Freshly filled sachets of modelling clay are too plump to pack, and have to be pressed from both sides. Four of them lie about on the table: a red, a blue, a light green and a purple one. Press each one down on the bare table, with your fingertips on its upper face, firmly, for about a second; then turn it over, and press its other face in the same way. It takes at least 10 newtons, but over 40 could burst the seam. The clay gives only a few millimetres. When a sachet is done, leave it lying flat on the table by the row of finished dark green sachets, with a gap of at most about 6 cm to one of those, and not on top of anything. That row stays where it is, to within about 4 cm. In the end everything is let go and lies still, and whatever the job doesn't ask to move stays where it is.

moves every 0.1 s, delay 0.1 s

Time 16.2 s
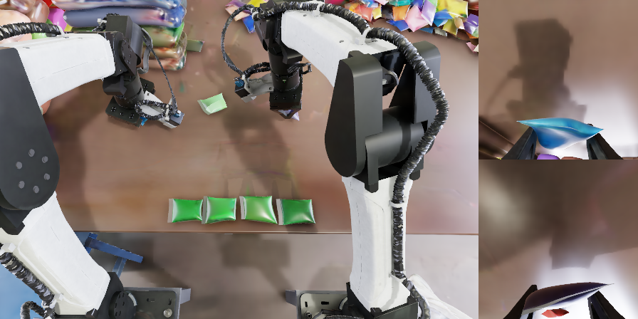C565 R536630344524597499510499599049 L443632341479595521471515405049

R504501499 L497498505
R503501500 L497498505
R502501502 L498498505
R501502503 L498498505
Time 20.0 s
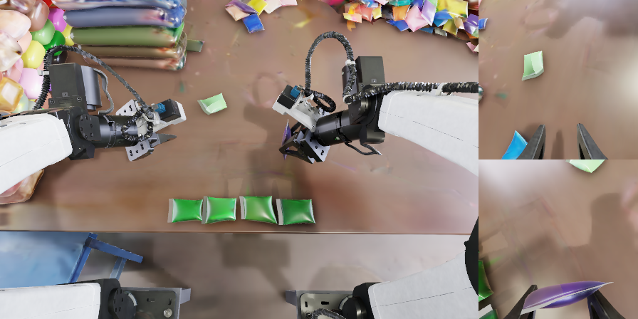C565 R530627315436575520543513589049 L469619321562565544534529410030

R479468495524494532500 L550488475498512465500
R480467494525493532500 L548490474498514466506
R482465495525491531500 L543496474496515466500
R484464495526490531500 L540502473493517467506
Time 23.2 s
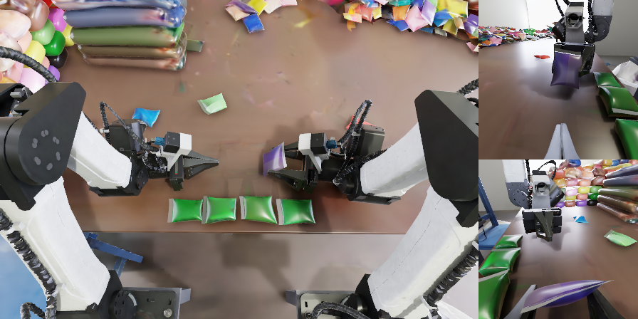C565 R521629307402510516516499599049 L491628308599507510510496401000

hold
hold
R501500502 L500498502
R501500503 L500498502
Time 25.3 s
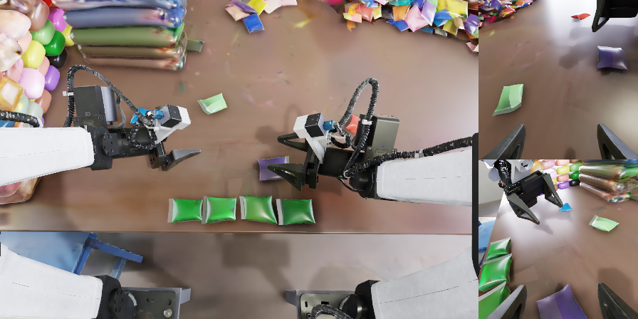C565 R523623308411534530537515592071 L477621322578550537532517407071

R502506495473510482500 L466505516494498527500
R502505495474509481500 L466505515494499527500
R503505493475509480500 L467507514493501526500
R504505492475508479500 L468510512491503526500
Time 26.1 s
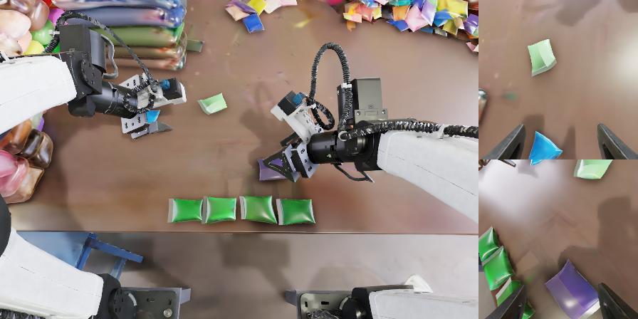C565 R523624308436574520559530575071 L462620335547583532516527405071

R508505489482504474500 L472515505487510524500
R509509488481503472500 L473515505486511524500
R510512487482502471500 L474515504485512523500
R511511487483502471500 L474515503485512522500
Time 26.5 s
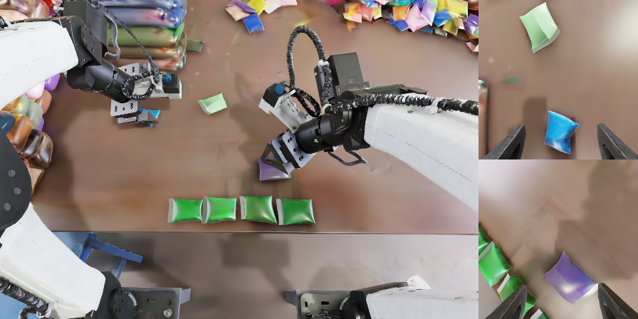C565 R523623309455589512567524571071 L455620341530593523501523403071

R512509487487501478500 L480514497487509516500
R512507488489501479500 L481514495487509515500
R512506489490500479500 L483513495487509514500
R508504491491499480500 L483512500487509514500
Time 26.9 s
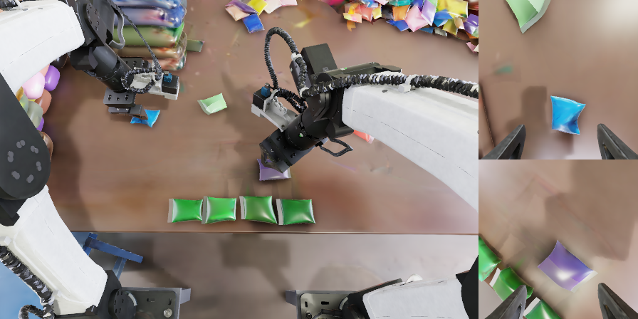C565 R525624308473596504571517568071 L451621343517597514488517402071

R507503491493499484500 L487512498489506511500
R509503490494499486500 L488513495489505509500
R508502491494499486500 L488513494489505509500
R506502493494498485500 L487512498489506509500
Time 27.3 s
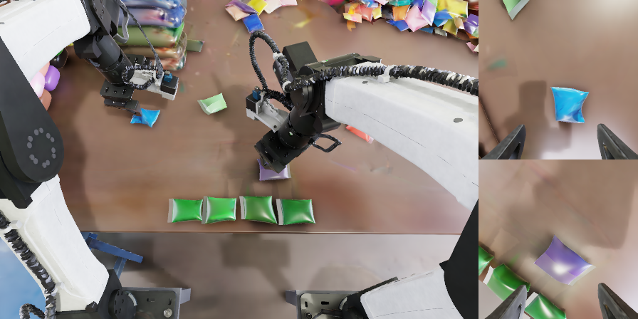C565 R526625307484599501572511568071 L448622344510599509481511402071

R506502494494498485500 L487512499489506510500
R507502492494498485500 L488512497489506509500
R508501491495499488500 L490512494489504507500
R507500492495499491500 L493512492490503505500
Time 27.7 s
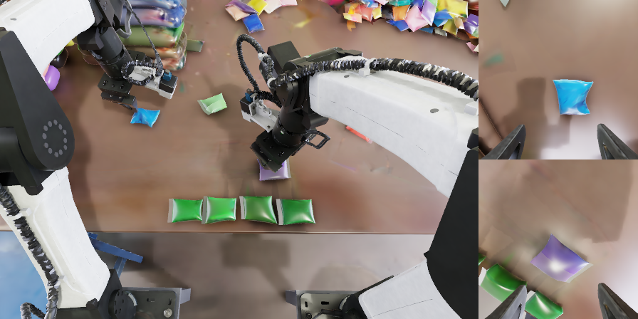C565 R525625307494600499572505569071 L447622347504600506475507403071

R506500492495499493500 L494512491491501504500
R505500493496499494500 L495512492492501503500
R504500493496499495500 L496512493493501503500
R504500493496499495500 L496512494493500503500
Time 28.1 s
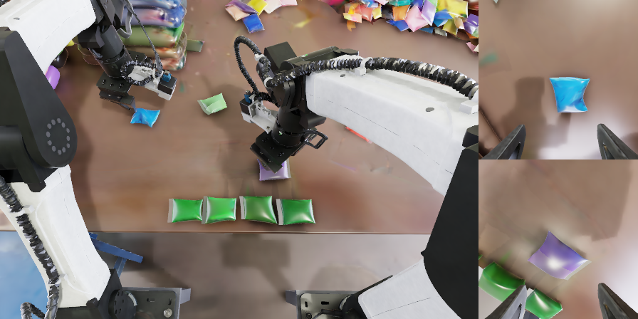C565 R526625307497600499572503569071 L446623346503600504474504403071

R503500494496499496500 L497510494494500502500
R503500495497499497500 L498506496496500502500
R502500497 L498501498
R501500498
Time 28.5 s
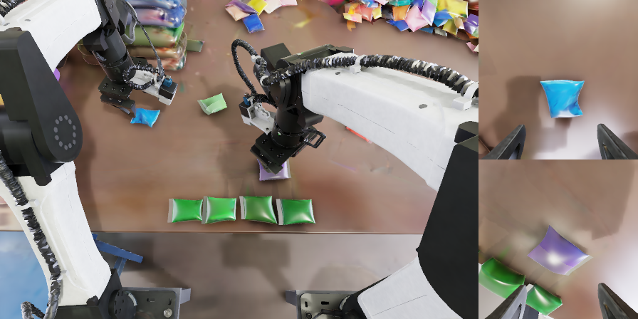C565 R527625305500600495572503570071 L445625344501600498474499403071

hold
hold
hold
hold
R498505501500500501460 L500501500501499502500
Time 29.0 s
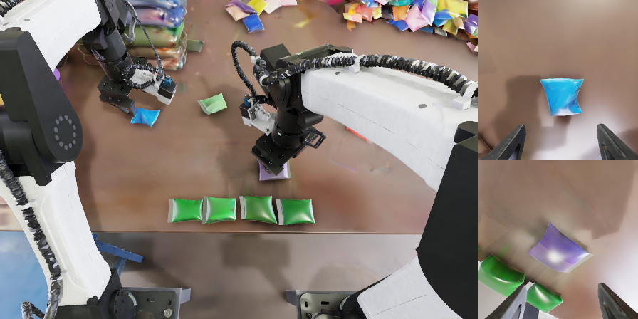C565 R527625305500600495572503570071 L445625344500600498474499403071

R497511502500500501460 L499501500501499504500
R496516502501500501460 L499503500501499505500
R494520503501500501479 L498503499501498506500
R495521503502500501489 L497505499502497507500
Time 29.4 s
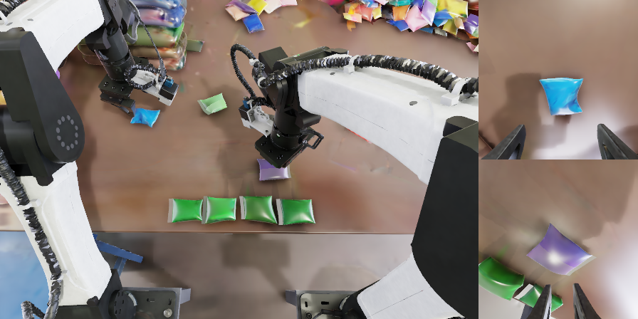C565 R527628305501600494571504570012 L445625344496600498472497404071

R497523502 L495506499502496508500
R498521502 L495506501503496508500
R499519503503501501500 L495504504505496508500
R498518503502501501500 L495504504505496508500
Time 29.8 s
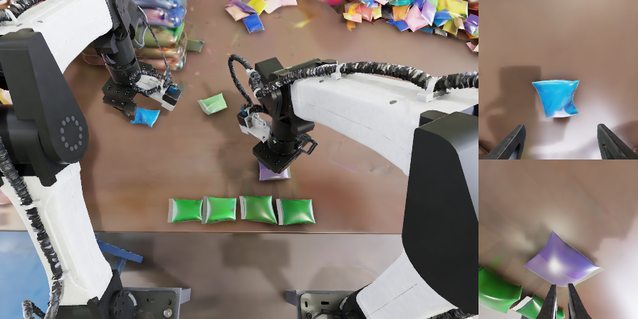C565 R526633305501600493571504570011 L445628343489599497473494404071

R499518502 L495504504505495508500
R500518499 L495503505506495508500
R501518497500501500500 L495505504506495509500
R503520495498501500500 L494506503506496509500
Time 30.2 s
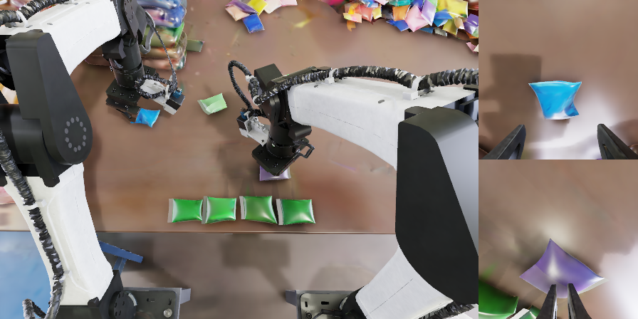C565 R526636305501600493571504570011 L444630343482598497475493404071

R504523492497501499500 L494505504506496509500
R505529488495501498500 L494503506507496508500
R507536484493501497500 L494503506507495508500
R507535483493501497500 L494505505506495508500
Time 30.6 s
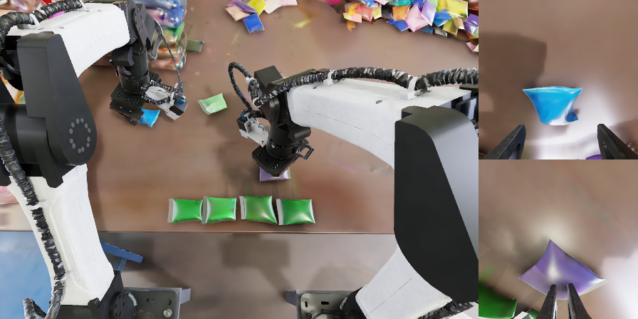C565 R526636305501600493571504570011 L444633343475597498476492403071

R508535483493501497500 L494505504506496509500
R507534484493501498500 L495507504506496509500
R507533485494501498500 L495509503505496509500
R506533485494501498500 L495508504505496509500
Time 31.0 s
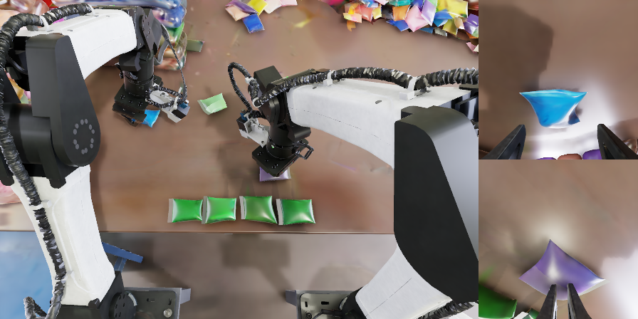C565 R526636305502600493571504570011 L443634343468595500477492403071

R507533486494501498500 L495509504505496509500
R507533485494501498500 L495512502505495509500
R506533485494501498500 L495514501504495509500
R506533485494501498500 L495513501504496508500
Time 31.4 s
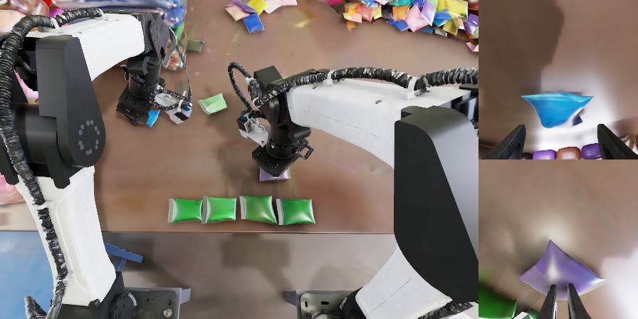C565 R526636305502600493571504570011 L443635343461592502479493402071

R507533485494501498500 L495512502504496507500
R504523491496501499500 L495511501504496505500
R502514496499501500500 L495511501503497504500
R500504499500501501500 L496511501503497503500
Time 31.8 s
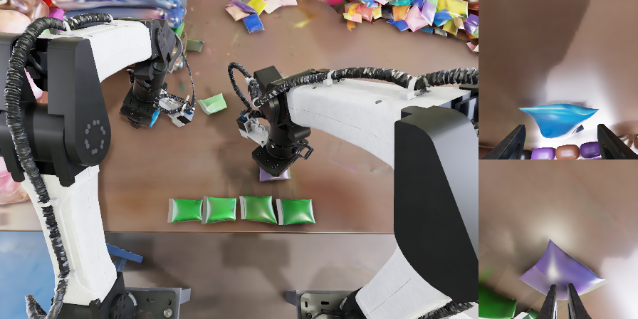C565 R526636305502600493571504570011 L443637344457590502480493402071

R500498500501501501500 L496510501503497502500
R499494503502501502500 L497509500503497502500
R499488503502501502500 L497508500502498502500
R499484502502501502500 L497507500502498502500
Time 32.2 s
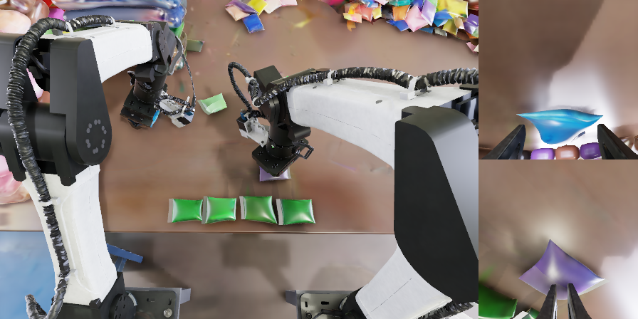C565 R526636305502600493571504570011 L442638344457590502481493402071

R499481502502501502500 L497507500502498502500
R499481501 L497507500502498502500
R500480500502501502500 L498507499502498501500
R500480500503501502500 L498507499
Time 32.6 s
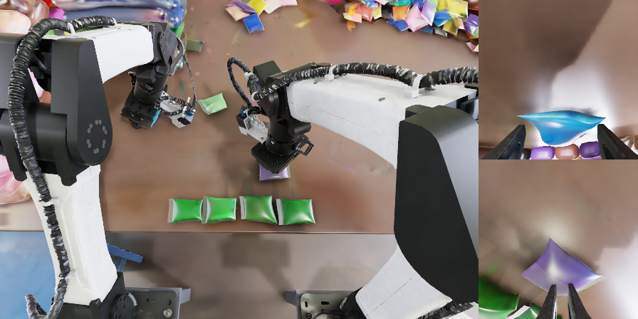C565 R526634306502600493571504570011 L442638344455589503481494402071

R500479500503501502500 L498507499
R500478501503501502500 L499507499
R499481501503501502500 L501507499
R500484500503501502500 L501507498
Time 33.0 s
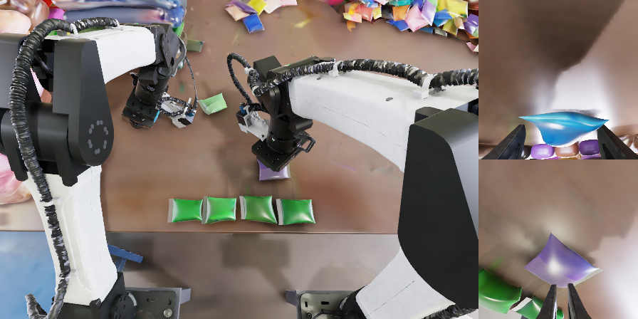C565 R526631306502600493571504570011 L442638344453588504482495402071

R500487500503501502500 L501507498
R500488500503501502500 L501507498
R500488501503501502500 L501506498
R499488501503501502500 L501506498
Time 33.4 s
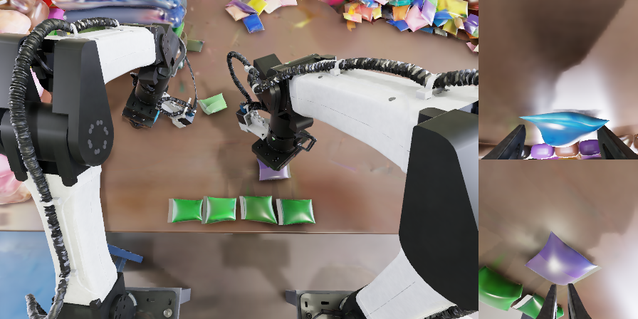C565 R526630305502600493571504570011 L442638345453588505482495402071

R500490501503501502500 L501507498
R500494500 L501507498
L501506498
L501506498
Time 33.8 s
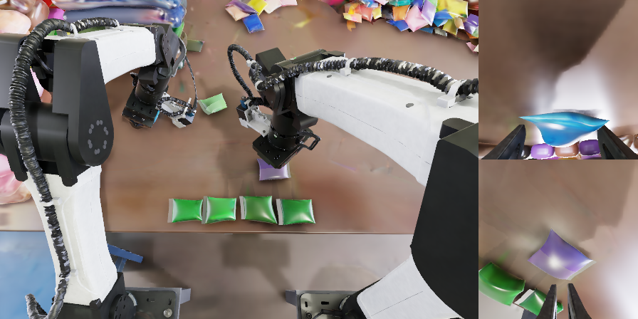C565 R526627306500600496571502570011 L442638345453588505482495402071

R500502499 L501506498
R500502499 L501507498
R501502499 L501506498
R501502499 L501507498
R501502499 L501507498
R500502499 L501507498
R500502499 L501506498
R500502499 L501507498
R501502499 L501506498499500498495
R501502499 L501506498499500498495
R501502499 L501506497499500498493
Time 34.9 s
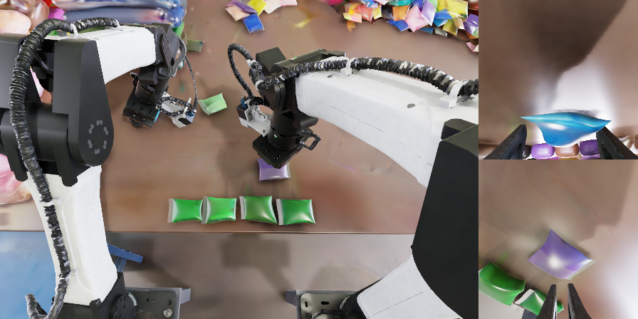C565 R526627306500600496572502570011 L442638345453588505482496402067

L501506496498500498493
L501506495497500498493
L500505493497499498493
L500505492496499498493
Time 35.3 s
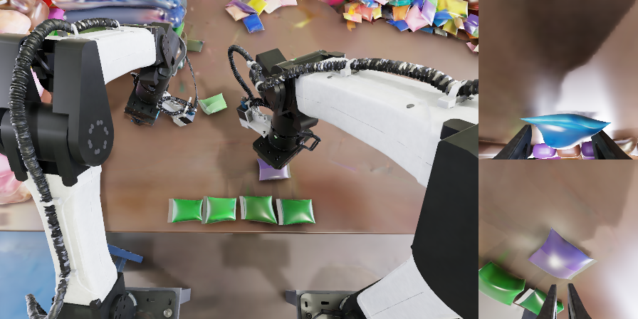C565 R526627305501600496572503570011 L443639346454588507482499402056

L500505491496500498493
L499504490495500499493
L499504490495500499493
L499504489494500499493
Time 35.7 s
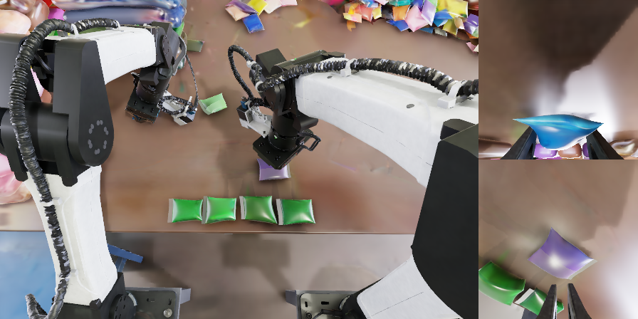C565 R526627305501600496572503570011 L443639347454588509482500402048

L499504489494500499493
L499504489494500499495
L499504489494500499495
R510491506500498500500 L499499489495499499506
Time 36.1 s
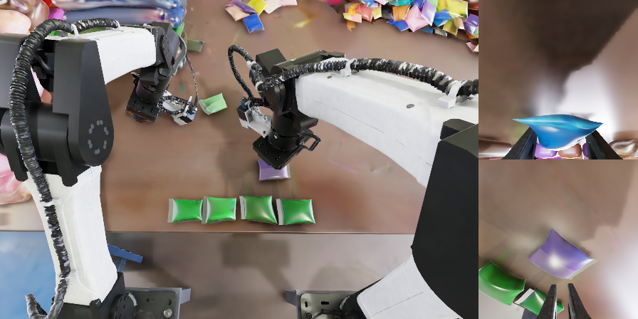C565 R526627305501600496572503570011 L443639347454588509482500402048

R521482511500497500500 L499494489495499499500
R527476514500496500500 L499490489495499499500
R532473519500494500500 L500486490497497495500
R534476519500492500500 L500482492500494491500
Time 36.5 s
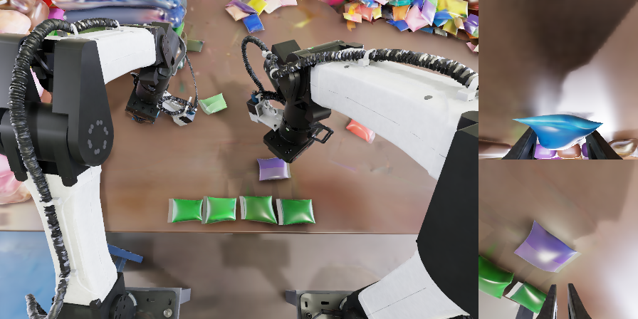C565 R533624310500600496571503570011 L443639346454589506482498402048

R538479518499491500500 L501478495503491487500
R540486517498491500500 L502475498506490485500
R540492516498490499500 L504471502509490486500
R539497517497490499500 L506468506513490486500
